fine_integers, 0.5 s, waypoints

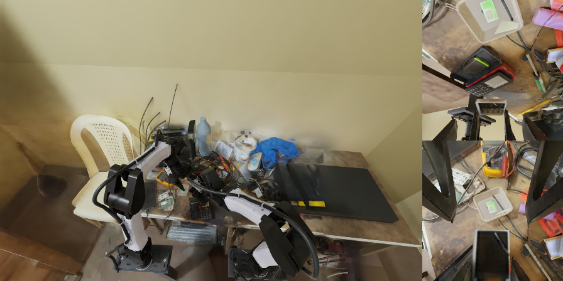R 259 37 106, 35 60 -72, 86 -50 0, 35. L 286 83 129, -23 -36 -91, 86 -51 -1, 58. Camera -109 -62 845, 69 5 -72, 5 -100 -2
25876,3731,10560,-22628,-12992,-9181,3481,28585,8293,12879,25038,14285,-5640,5792

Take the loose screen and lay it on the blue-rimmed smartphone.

25876,3731,10561,-22628,-12992,-9181,2832,27703,7044,11075,24931,14313,-5964,5800
